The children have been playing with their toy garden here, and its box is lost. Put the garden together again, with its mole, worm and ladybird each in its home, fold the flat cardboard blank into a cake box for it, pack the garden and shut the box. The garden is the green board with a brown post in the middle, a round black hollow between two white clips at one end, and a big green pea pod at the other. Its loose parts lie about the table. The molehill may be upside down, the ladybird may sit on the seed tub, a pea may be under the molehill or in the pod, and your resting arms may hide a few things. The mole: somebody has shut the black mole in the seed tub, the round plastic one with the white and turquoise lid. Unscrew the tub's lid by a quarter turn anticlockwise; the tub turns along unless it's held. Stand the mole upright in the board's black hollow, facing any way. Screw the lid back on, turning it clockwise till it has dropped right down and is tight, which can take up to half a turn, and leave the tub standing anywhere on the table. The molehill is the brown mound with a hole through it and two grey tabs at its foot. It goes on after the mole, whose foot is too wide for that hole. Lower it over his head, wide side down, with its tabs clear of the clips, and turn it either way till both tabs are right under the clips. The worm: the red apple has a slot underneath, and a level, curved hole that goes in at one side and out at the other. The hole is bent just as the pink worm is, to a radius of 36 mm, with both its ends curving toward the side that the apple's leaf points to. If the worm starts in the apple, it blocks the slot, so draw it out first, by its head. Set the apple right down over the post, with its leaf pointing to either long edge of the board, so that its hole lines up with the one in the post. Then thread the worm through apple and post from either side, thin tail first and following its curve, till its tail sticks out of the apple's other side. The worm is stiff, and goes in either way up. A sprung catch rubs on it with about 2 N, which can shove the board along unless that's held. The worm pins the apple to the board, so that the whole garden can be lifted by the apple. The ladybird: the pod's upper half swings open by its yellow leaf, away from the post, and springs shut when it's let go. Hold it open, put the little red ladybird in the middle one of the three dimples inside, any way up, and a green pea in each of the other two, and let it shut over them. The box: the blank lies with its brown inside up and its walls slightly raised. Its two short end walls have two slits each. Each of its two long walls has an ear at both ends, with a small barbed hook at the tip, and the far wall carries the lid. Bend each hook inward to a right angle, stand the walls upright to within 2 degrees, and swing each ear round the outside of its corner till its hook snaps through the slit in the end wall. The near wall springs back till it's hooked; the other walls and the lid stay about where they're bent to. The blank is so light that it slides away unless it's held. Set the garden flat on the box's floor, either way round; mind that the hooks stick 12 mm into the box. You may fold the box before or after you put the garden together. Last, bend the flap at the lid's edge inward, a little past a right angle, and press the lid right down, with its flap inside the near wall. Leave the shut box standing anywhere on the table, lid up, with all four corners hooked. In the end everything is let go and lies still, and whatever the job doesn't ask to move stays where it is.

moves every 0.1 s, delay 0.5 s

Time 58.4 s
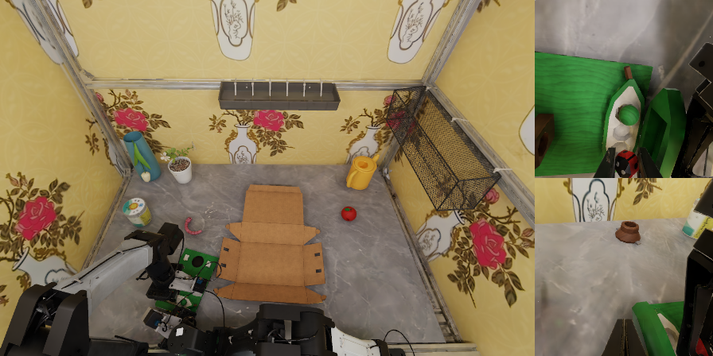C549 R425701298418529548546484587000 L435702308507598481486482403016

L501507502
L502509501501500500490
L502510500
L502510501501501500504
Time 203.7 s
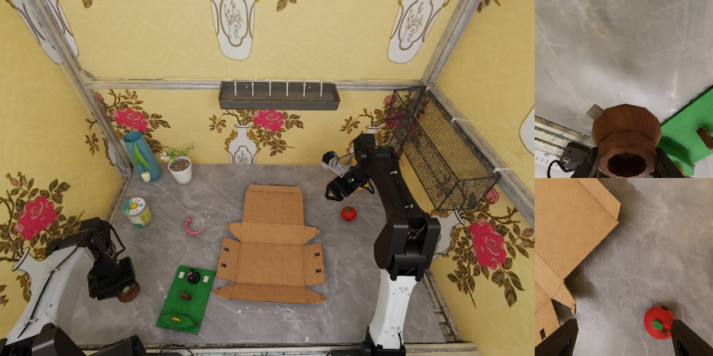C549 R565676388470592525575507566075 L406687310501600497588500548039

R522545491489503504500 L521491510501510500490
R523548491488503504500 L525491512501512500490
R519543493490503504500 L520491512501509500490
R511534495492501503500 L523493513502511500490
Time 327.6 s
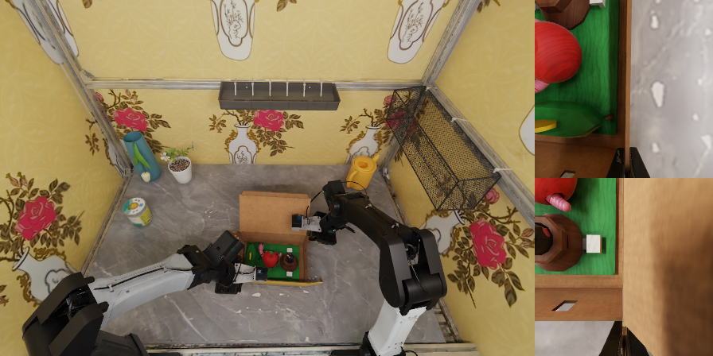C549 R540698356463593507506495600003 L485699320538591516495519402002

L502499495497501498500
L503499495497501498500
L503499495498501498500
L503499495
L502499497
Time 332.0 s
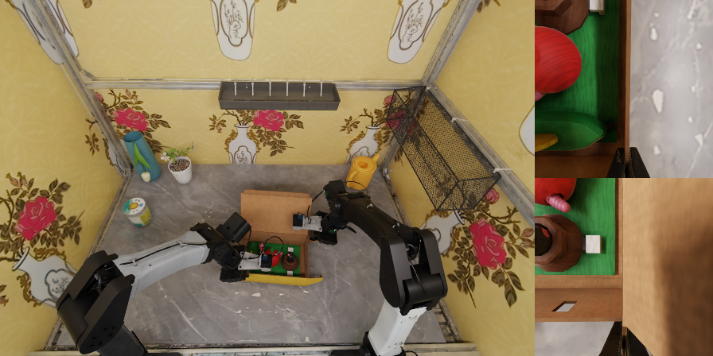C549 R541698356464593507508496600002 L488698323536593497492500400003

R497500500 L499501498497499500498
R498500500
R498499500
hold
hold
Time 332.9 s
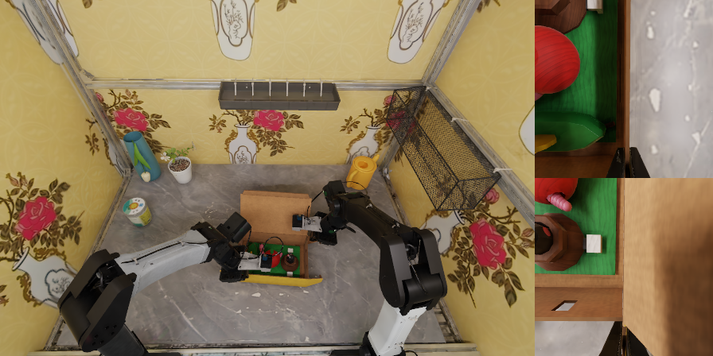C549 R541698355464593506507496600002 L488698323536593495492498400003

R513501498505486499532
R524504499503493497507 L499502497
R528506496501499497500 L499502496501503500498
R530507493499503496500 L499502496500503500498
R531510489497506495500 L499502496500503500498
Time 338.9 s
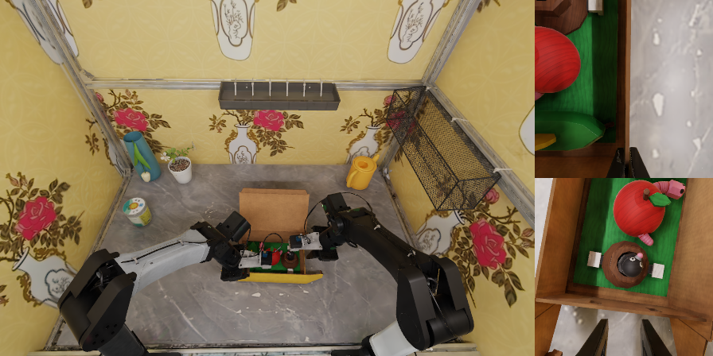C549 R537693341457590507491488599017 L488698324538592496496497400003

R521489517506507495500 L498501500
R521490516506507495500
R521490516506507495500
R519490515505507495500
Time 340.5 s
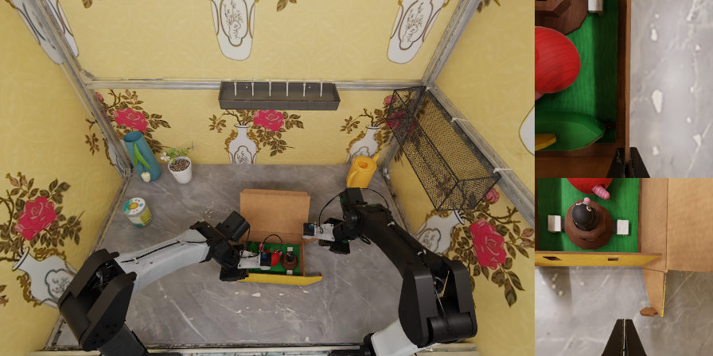C549 R548690349463591517507485599000 L488698323537593495494498400002

hold
hold
L500500501502500501498
L500500502503499500498
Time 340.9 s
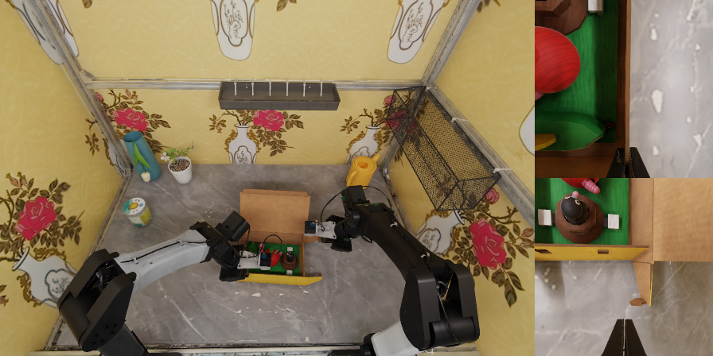C549 R549689349465592519507483598000 L488698323538593495494498400002

L500500502504499500498
L500500501504500500498
L500500500504500501498
L500500499503500501498
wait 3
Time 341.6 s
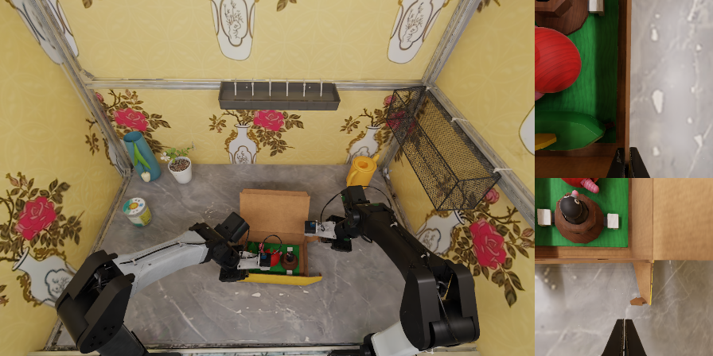C549 R549689349465592519507482598000 L488698323538592497494499400002

hold
hold
hold
hold
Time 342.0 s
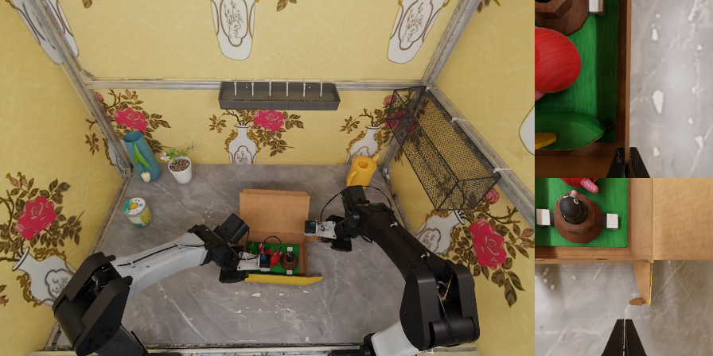C549 R549689349465591519507482598000 L488698323538592498494501400002

hold
hold
R504501509502498500500
R508501518504497500500
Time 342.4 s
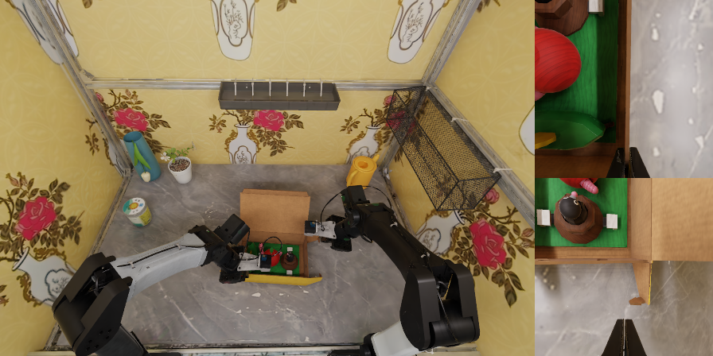C549 R549689349465591519507482598000 L488698323538593499494501400002

R514503530506498500500
R518502539508498500500
R512499532508497500500
R505500527508498500500
R498503524507498500500
R492507520505499501500
R488511516503499501500
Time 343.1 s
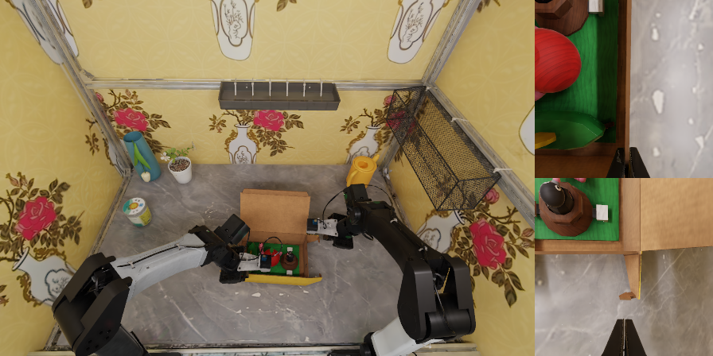C549 R553691355465591521508480598000 L488698323538593499494502400002

R489506511
R487506508
R489508505
R489510503
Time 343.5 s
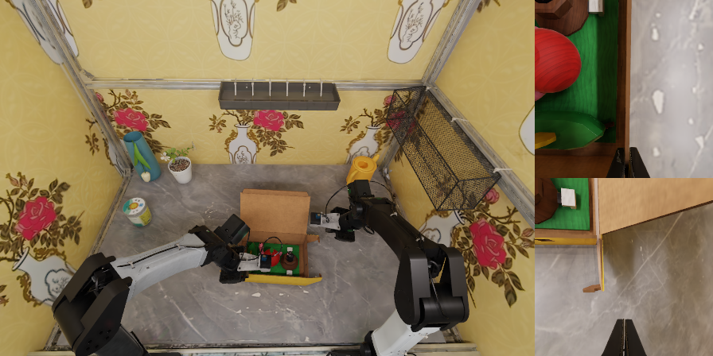C549 R554693361465590526509475597000 L488698323538593499494502400002

R490511501
R492512500
R492512499
R494511499
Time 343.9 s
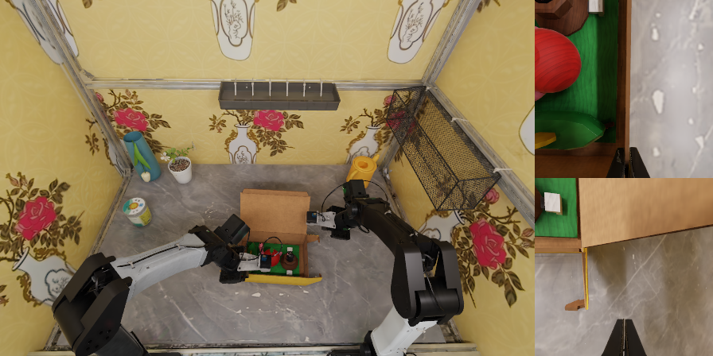C549 R551694364464589528508473596000 L488698323538593499494502400002

R496510499
R497509499498500498500
R498509498
R498509498498499498500
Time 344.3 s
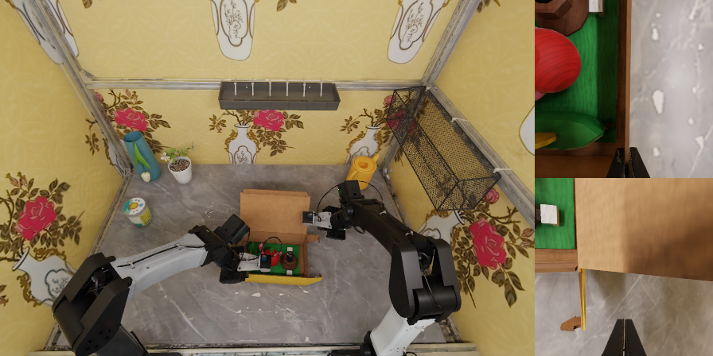C549 R548696364463589529508472596000 L488698323538593499494502400002

R499508498
R500508499
R500507499
R500507499
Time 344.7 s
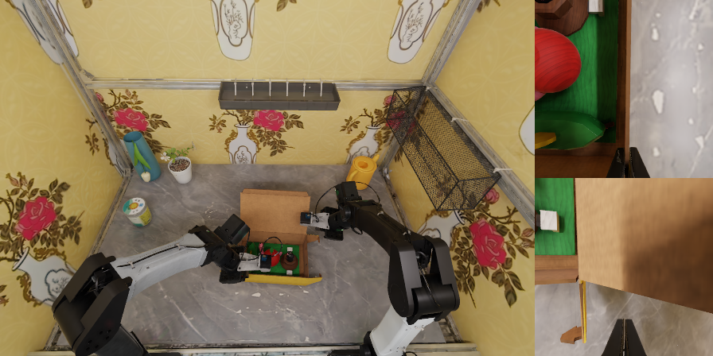C549 R547697364463589528508473596000 L488698323538593499494502400002

R500506499
R500504499
R501502499
hold
hold
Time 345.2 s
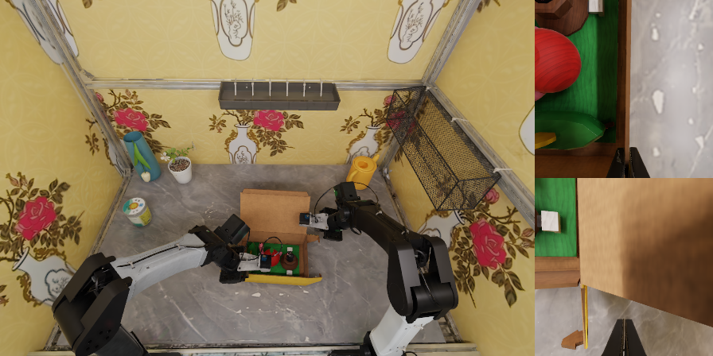C549 R546698364463589527507474596000 L488698323538593499494502400002

hold
R499500496
R497500491
R496501484497499500500
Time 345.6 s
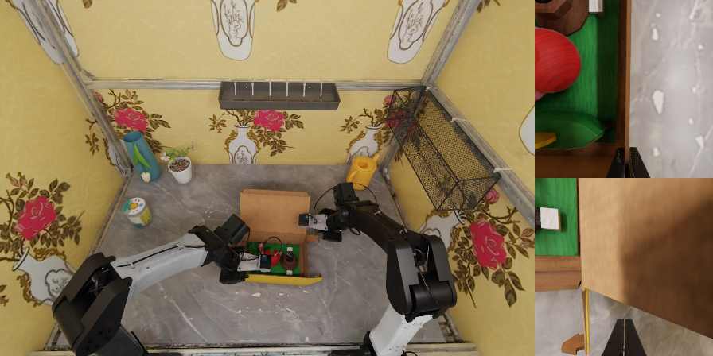C549 R546699364464590527507474596000 L488698323538593499494502400002

R495497481495499500500
R497492484494500501500
R497491483493500501500
R496492483491501502500
R495491484491501502500
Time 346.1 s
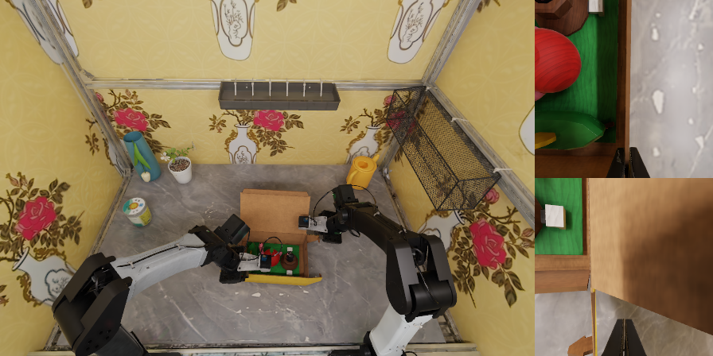C549 R546701361465590524506477597000 L488698323538593499494502400002

R493489487492501502500
R491489489493501503500
R490490490495501503500
R489491491497501503500
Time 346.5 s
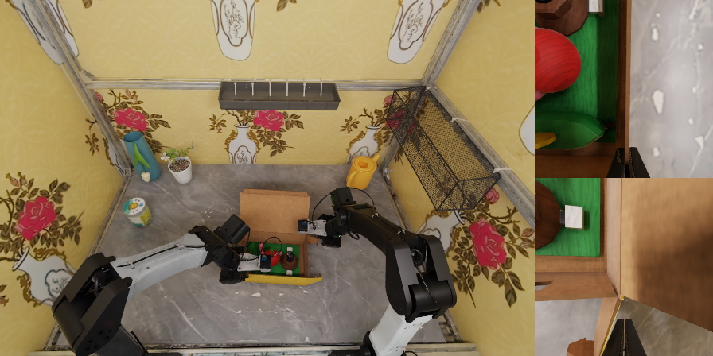C549 R546702358465592519505481598000 L488698323538593499494502400002

R487491491498501503500
R486491490498501503500
R485492488498501503500
R485492488
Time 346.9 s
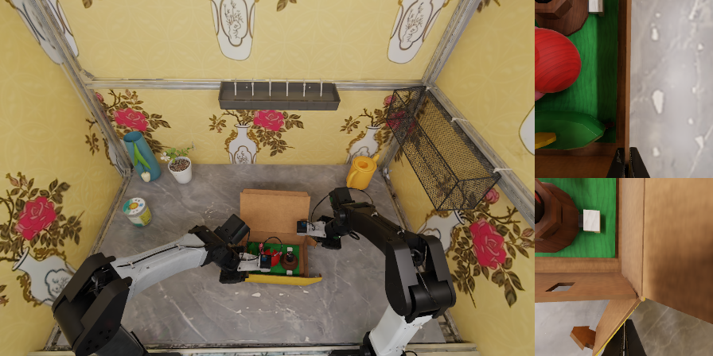C549 R545701355465593515506487599000 L488698323538593499494501400002

R487492490
R489491491
R489491492
R490491493
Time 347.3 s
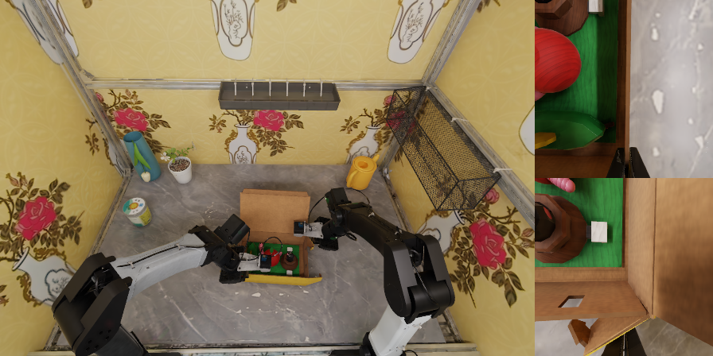C549 R542702354465593513506488599000 L488698323538593499494501400002

R488491493
R486491493500499503500 L500500502
R486491493500499503500 L500500502
R485491493500498504500 L500500502
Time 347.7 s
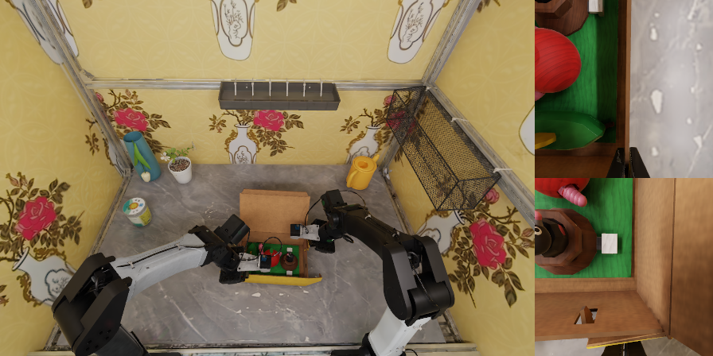C549 R540702352466593512507490599000 L488698323538593499494501400002

R487491493500498505500 L500500502
R490490495500499505500 L501500502
R490490495500499505500 L501500502
R490489496500499505500 L501500502
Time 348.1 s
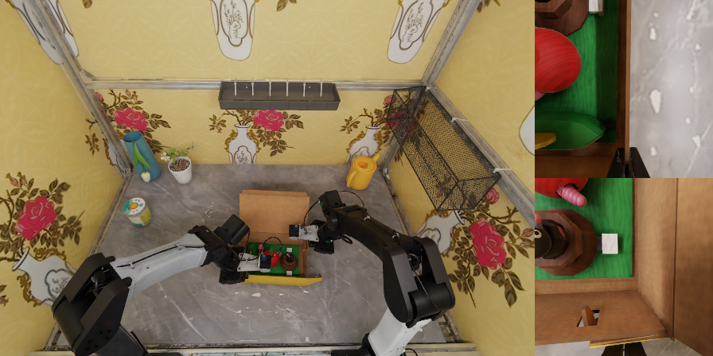C549 R539702351467594512507489599000 L487698322538593498495500400002

R490490497500499505500 L500500502
R491491497501499504500
R492493499501498504500
R493495500501498504500
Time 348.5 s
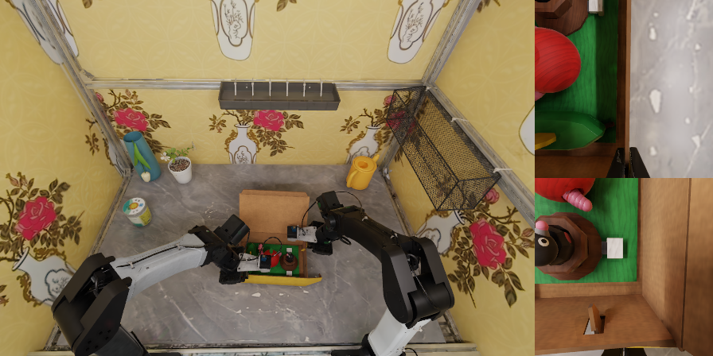C549 R538702350468594512507490599000 L487698322537593498495500400002

R494497501500499503500
R494497501500499503500
R494497501500499503500
R494497501500499503500
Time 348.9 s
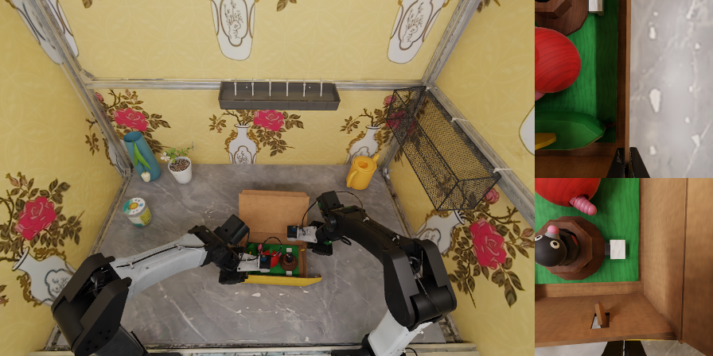C549 R538701349466593512507490599000 L487698322537593498495500400002

R494497501
R495498501 L501500502
R495498501 L502500502
R496498502 L502500502
R496498502 L502500502
R496498502 L502500502
R496498502 L502500501
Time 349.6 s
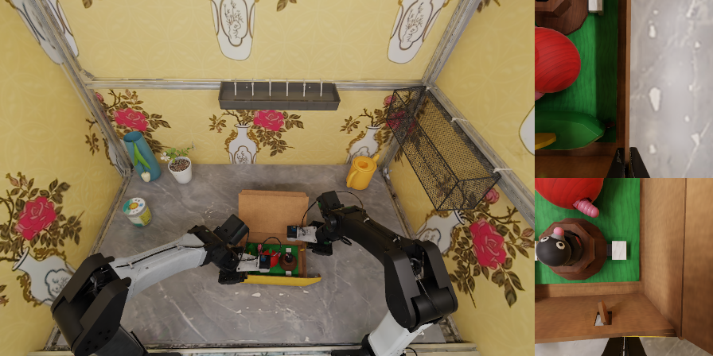C549 R537700349466593512507490599000 L487698322537593498495500400002

R496498502 L502500502
R496498502 L502500502
R496498502 L502500502
R496498502 L502500501
R497498502 L502500501
R507495497500497501500 L502500501
R517492492498494501500 L502500502
R526485483497497501500 L502500501
R534480476496500499500 L502500501
R537482467496502495500
R538490458494502491500
R538505462492503488500
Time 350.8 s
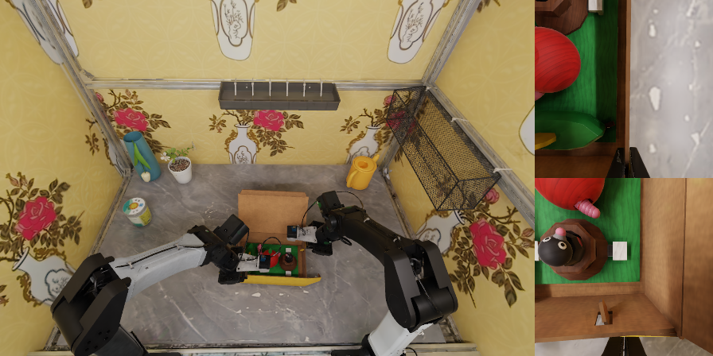C549 R537700348463592510505491599000 L487698322537593498495500400002

R538513457491504486500 L500500499498498500498
R540516455491504486500 L500500499498498500498
R539516460492504486500
R539516458492504486500
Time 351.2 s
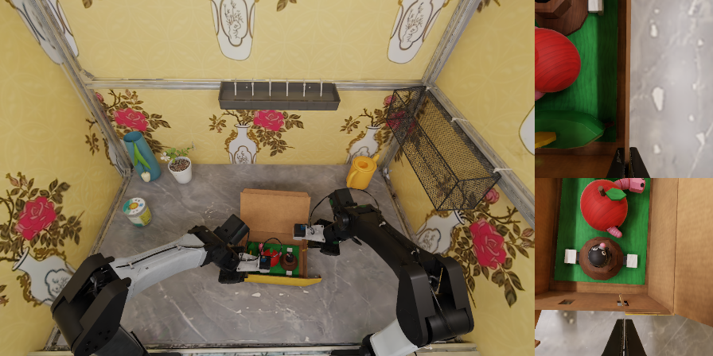C549 R538688343452587511502489599000 L487698323537593500492503400002

R538519456492504486500
R537522458491504486500
R530525467493505486500
R523530475494506486500
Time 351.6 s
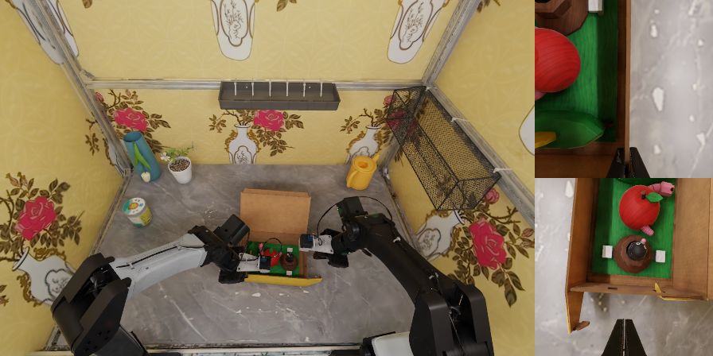C549 R541686331452587507502493600000 L487698323537593500493503400002

R517534481494506486500
R513532489495506486500
R517526497497507486500
R518525500498507486500
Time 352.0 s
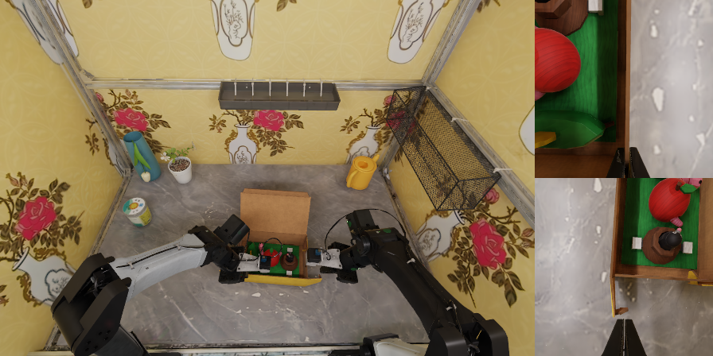C549 R544686321451587506502494600000 L487698323537593500493503400002

R519526500497507485500
R518526499497506485500
R519526500497507485500
R521527500497507485500
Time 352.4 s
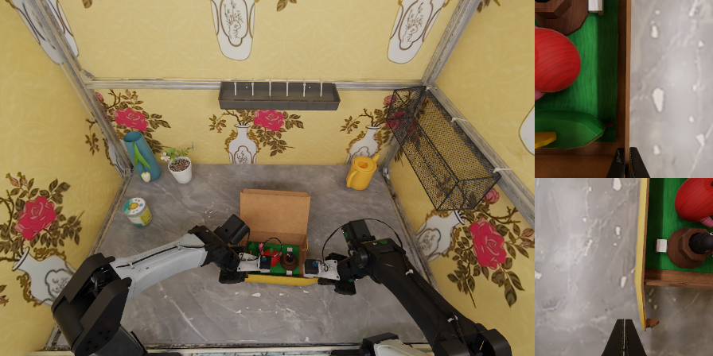C549 R541691316451587502501498600000 L487698323537593500493502400002

R521527500497507484500
R523526500497507484500
R525525500497506484500
R526525500497506484500
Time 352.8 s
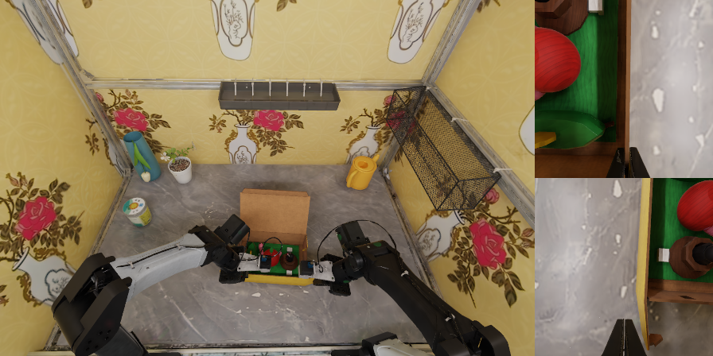C549 R538692316450587502501498600000 L487698323537593499494502400002

R527525499497506484500
R527524498497506484500
R528523499498506484500
R528522500498506484500
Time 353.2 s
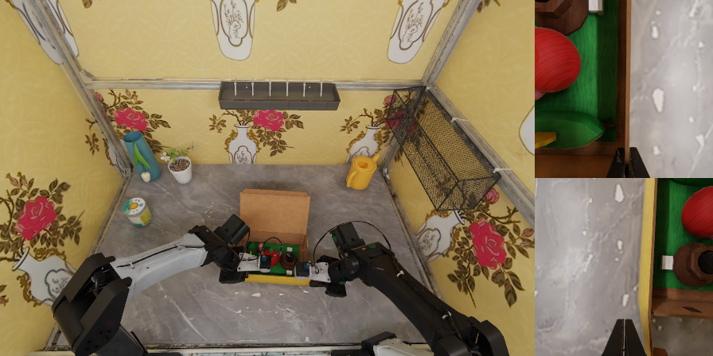C549 R536693316450586502501498600000 L487698323537593499494502400002

R528522500498506484500
R529522500498506484500
R528520501498505484500
R524515503500504485500
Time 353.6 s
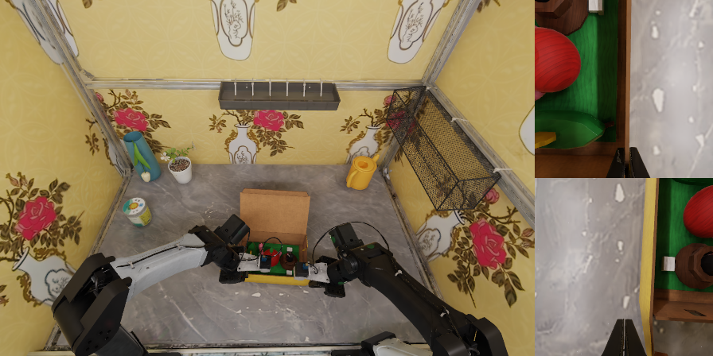C549 R535694315450587501500499600000 L487698323537593499494502400002

R520510504501503487500
R516507504502502490500
R513505502502502492500
R509503501501501494500
